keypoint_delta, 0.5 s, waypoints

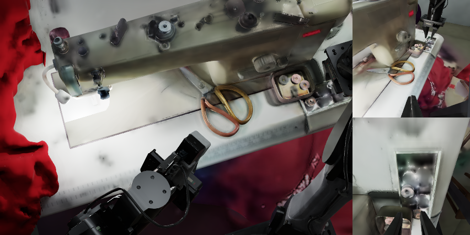R 328 941 357, -6 100 1, 32 3 -95, 26. L 38 826 183, 62 42 66, 73 0 -69, 0. Camera 989, 0 96 29, 100 0 0

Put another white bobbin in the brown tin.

R508507507508500507503502515 L500500500
